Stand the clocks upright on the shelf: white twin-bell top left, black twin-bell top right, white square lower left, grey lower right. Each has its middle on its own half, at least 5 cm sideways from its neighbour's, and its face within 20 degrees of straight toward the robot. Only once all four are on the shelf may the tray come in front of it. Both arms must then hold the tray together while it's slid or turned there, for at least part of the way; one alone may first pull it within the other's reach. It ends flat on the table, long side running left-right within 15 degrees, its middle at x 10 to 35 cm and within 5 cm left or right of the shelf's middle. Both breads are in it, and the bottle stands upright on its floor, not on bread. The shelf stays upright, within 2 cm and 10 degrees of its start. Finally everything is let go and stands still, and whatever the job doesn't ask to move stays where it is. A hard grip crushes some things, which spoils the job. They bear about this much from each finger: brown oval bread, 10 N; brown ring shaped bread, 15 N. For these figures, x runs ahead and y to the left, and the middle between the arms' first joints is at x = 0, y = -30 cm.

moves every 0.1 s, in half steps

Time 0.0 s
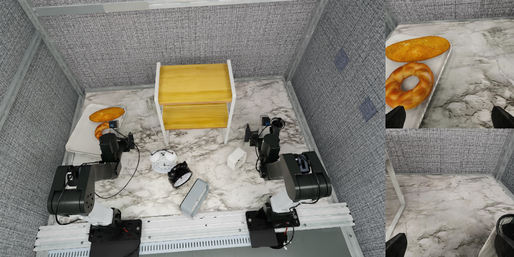C557 R569720393501521598600496500093 L413729388485544589599507513092

R491504487498504500460 L507510482486508497500
R484506473494508500460 L514520465472516496500
R453498453496506500462 L500494442470518492500
R430482440502502502483 L482462427477520491500
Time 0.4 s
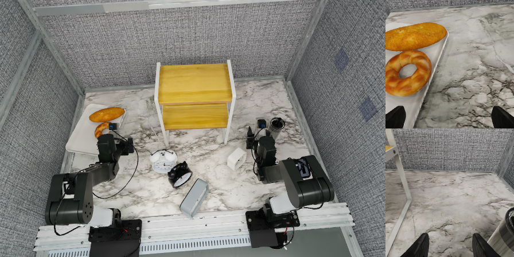C557 R562720389499523597600495502042 L413729382490553584600506508092

R408476430506496504491 L467432414485518489500
R402480426506494504500 L468418404489518487500
R403488420504492504500 L478414398493518488500
R405492418504492502500 L488414397497516488500
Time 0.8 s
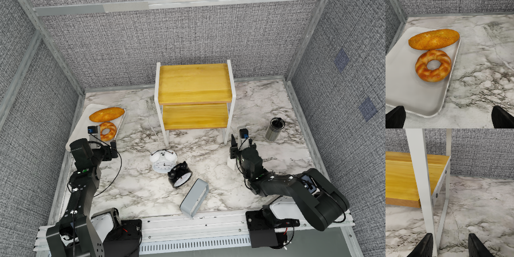C557 R543715378487519597599496514038 L404715369492553585600503508092

R413494413504492502500 L500424404499514490500
R421494409504492502500 L505432412500512492500
R434486402506490502500 L506440430502508494500
R442478396508490504500 L503444446506506498500
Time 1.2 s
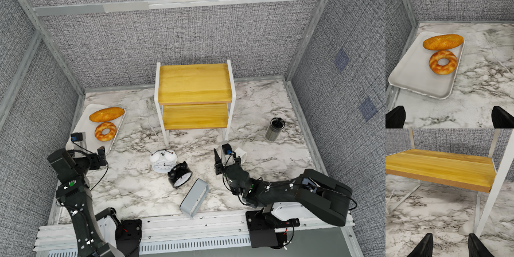C557 R521714359469516594595496532038 L399701354491549587599500510092

R453472391509488509500 L510460469504506500500
R461472389509486511500 L513474487504508500500
R471476386507484512500 L516484497502510500500
R477480382503482512500 L512484501504508500500
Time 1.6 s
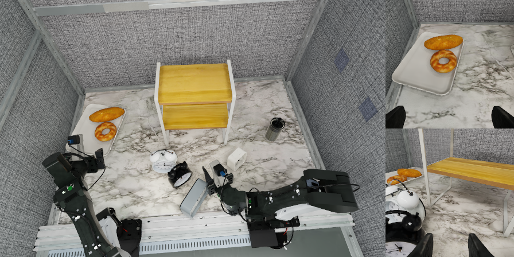C557 R509710338451510587587498549038 L399699351492549587600500510092

R483498379499480512500 L510480503504508500500
R487512379497476510500 L508480502506506502500
R489532383494474508500 L506480502504504502500
R489544385492472505500 L502486502
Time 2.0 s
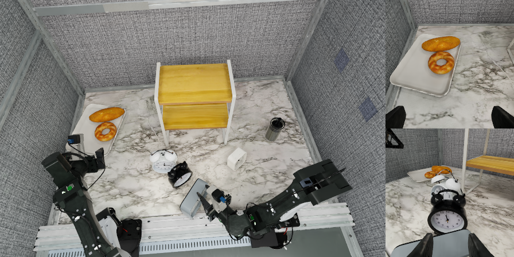C557 R504713315433510573574500568038 L400698351494548587600500507092

R491552391488472505500 L500490500
R488556395486470507500
R487554411486474505500
R485550423488478505500
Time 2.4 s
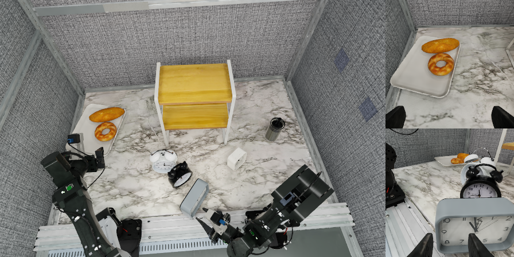C557 R502724298421515559559497581038 L401697351494547588600500507092

R485538455490488503500
R484530475492494502500
R487512489492498504500
R490500493492498505500
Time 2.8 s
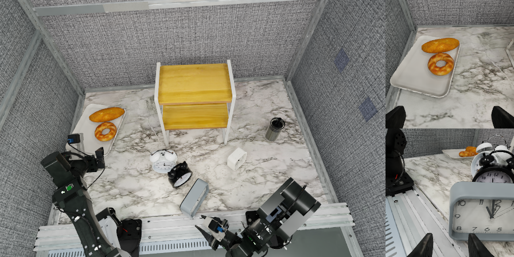C557 R501730294418518555555495583038 L401697351494548588600500507092

R492494494494500508500
R494494496494500506500
R496496496496500504500
R496496498
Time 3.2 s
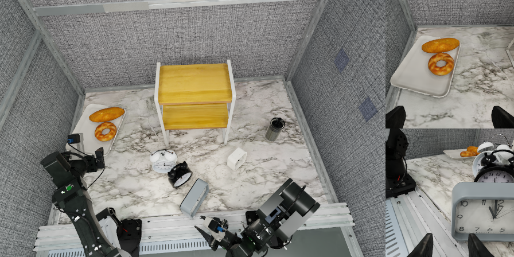C557 R501730294418518554555498584038 L400697351494548588600500507092

R496496498
R498496498
R498496498
hold
hold
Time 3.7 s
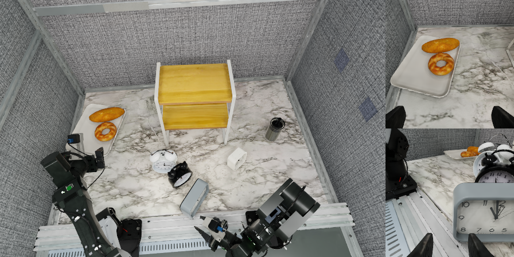C557 R500730293418518554555499584038 L400697351494548588600500507092

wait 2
R490492499496496506500
R480486497493492512500
R475494509496494508500
R477510521502494500500
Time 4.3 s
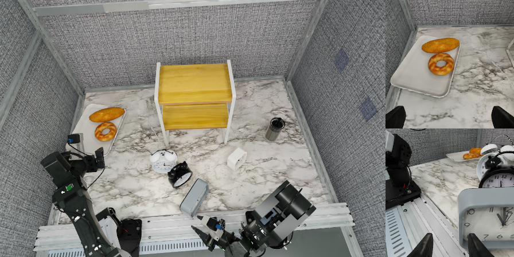C557 R497728294416516553554505584038 L400697351494548588600500507092

R476518529506496496500
R476522527506496494500
R481522523506498494500
R481516519506498496500
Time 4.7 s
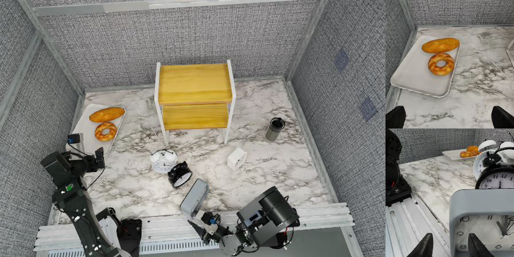C557 R494732299418517554555502583038 L400697351494548588600500507092

R485510509
R492506504
R496502498
hold
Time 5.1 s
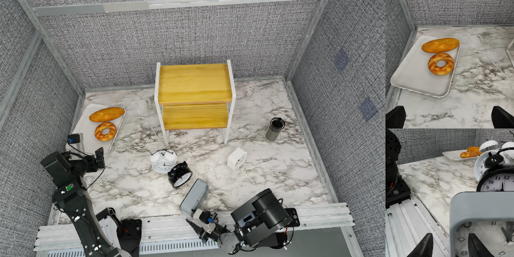C557 R492732300417516554555502584038 L400697351494548588600500507092

R500506500
R502506500
R502506502
R502504502
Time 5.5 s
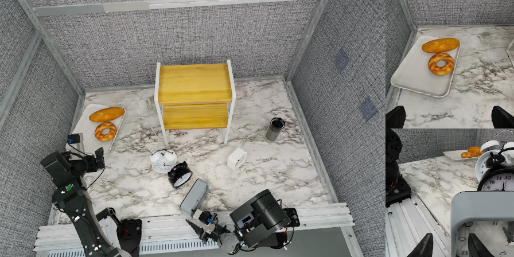C557 R492733300417516554554500584038 L400697351494548588600500507092

R502504502
hold
hold
hold
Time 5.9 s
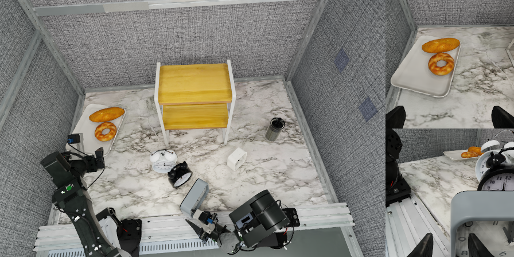C557 R492733300417516553554500584038 L400697351494548588600500507092

R502502500500500498462
R502502500500500498462
R502502500500500498483
R502502500500500498495
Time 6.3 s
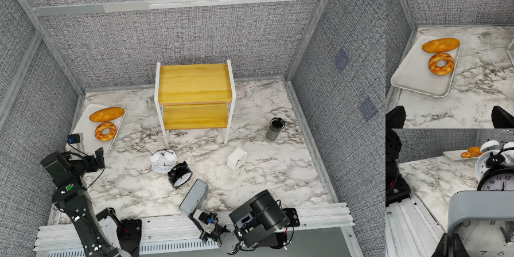C557 R492733300417516554554500584006 L400697351494548588600500507092

R502502500500500498495
R502502500500500498495
R510508505507500484495
R517516509514500471495
R519492513514502471495
R517468515513506477495
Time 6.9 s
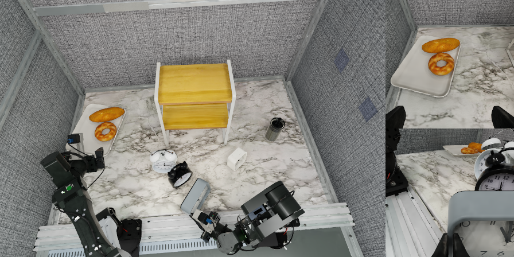C557 R494732300418522553553493584006 L400697351494548588600500507092

R506434528509518489495
R497414544508528495495
R490396564508540496495
R495384578508548498495
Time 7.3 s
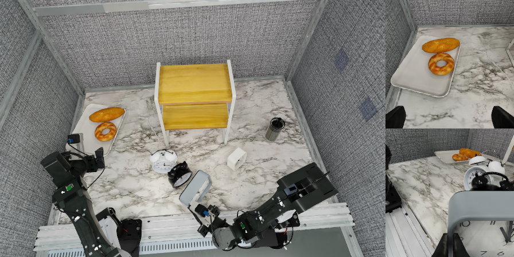C557 R492718306424523561561493579006 L400697351494548588600500507092

R501370584506550502495
R507358585504548508495
R508368597503548512495
R509380607503550516495
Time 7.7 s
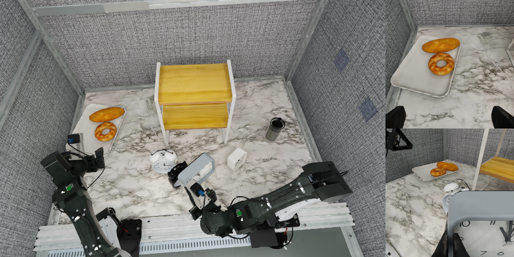C557 R491699319438521576577498564006 L400697351494548588600500507092

R508414625503554512495
R508434633503554510495
R504452636506554506495
R502462634506550504495
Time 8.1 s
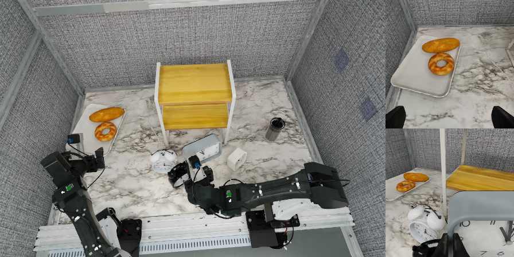C557 R492693341461521590592498540006 L400697351494548588600500507092

R497462620506542506495
R493454610507534510495
R494454590507524512495
R497456578507520512495
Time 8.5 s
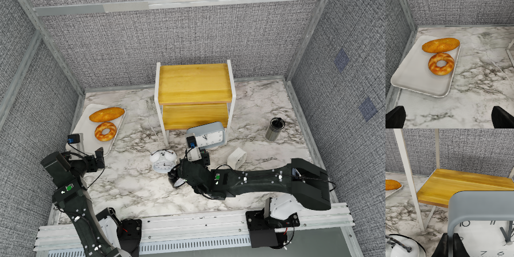C557 R494694358480522595597495522006 L400697351494548588600500507092

R495456548507512512495
R488456525507506512495
R485456509509502515495
R484456507509502515495
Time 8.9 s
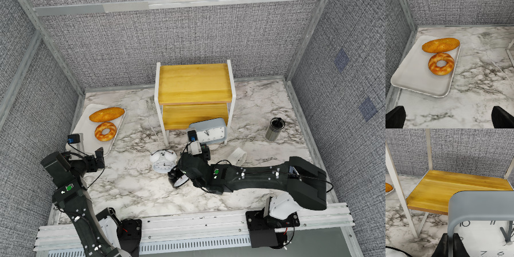C557 R496694362483522596598495519006 L400697351494548588600500507092

R486456507509502515495
R486458507509502513495
R490462505507502512495
R494472504505502508495
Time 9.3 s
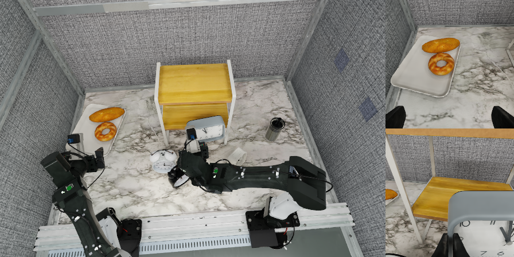C557 R494690363481519596598499519006 L400697351494548588600500507092

R500484502504504504495
R504494502
R504498502
hold
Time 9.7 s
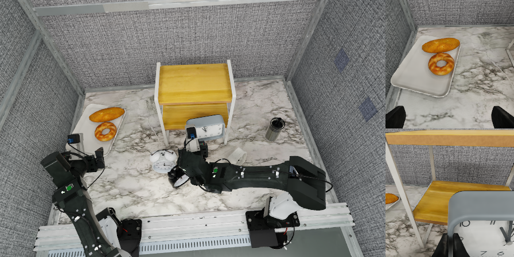C557 R493688363482517597598500518006 L400697351494548588600500507092

hold
hold
hold
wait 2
R495500520500494500495
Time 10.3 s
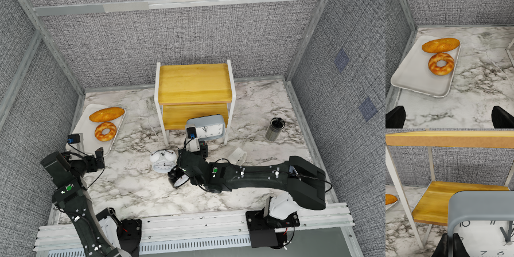C557 R494688363483517597598500517006 L400697351494548588600500507092

R489498541500490502495
R488498561500488502495
R489498573500490502495
R487492573502490504495
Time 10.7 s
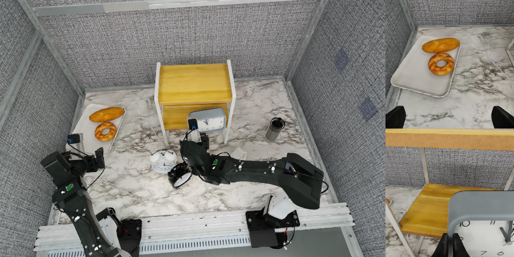C557 R495689373485517597599499516006 L400697351494548588600500507092

R487488573502490506495
R488492563504490508495
R491498556504492508495
R488514531502490504495
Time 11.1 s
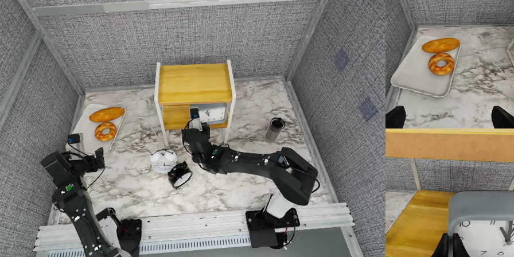C557 R497690384486517598599499514006 L400697351494548588600500507092

R483524513500490502495
R484514501500490504495
R486508497502490504495
R490504495502490504495
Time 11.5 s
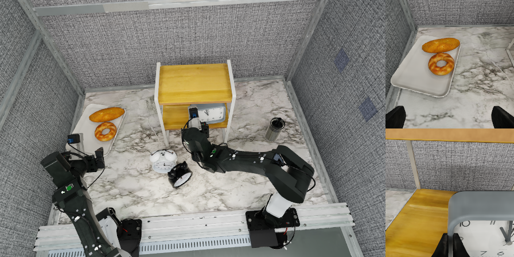C557 R496692386485517597599499515006 L400697351494548588600500507092

R490504495500492504495
R492508496500492502495
R492510496500492502495
R494510496500492502495
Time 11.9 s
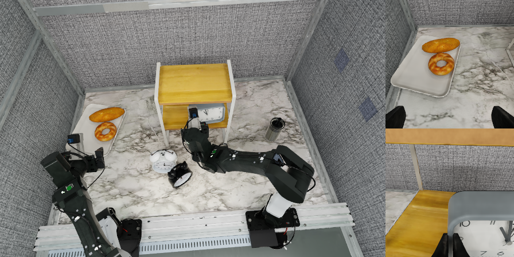C557 R495692385483517597599500517006 L400697351494548588600500507092

R496508496
R496504498
hold
hold
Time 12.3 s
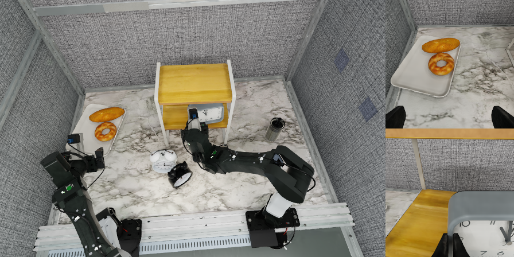C557 R495692385481516597598500519006 L400697351494548588600500507092

R502504500
R502504500
R502504500
R502504500
R504504500
R504504500
R502504500
R502504500498502498524 L510502503502496500500
R502504500498502498524 L518504505504490498500
R502504500498502498519 L556514507508498498500
